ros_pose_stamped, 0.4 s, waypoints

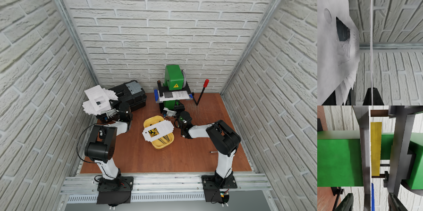R 474 -77 185, 99 12 -1, 1 0 100, 45. L 453 373 232, 69 73 0, 0 0 100, 2. Camera -105 83 900, 62 -3 -79, -2 -100 3
right_pose: {position: {x: 0.4741, y: -0.0770, z: 0.1852}, orientation: {x: 0.473, y: 0.529, z: 0.528, w: 0.466}}
right_gripper: {position: 0.0447}
left_pose: {position: {x: 0.4534, y: 0.3733, z: 0.2322}, orientation: {x: 0.263, y: 0.657, z: 0.658, w: 0.259}}
left_gripper: {position: 0.0020}

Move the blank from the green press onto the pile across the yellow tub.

right_pose: {position: {x: 0.4763, y: -0.0748, z: 0.1856}, orientation: {x: 0.472, y: 0.529, z: 0.531, w: 0.465}}
right_gripper: {position: 0.0457}
left_gripper: {position: 0.0000}
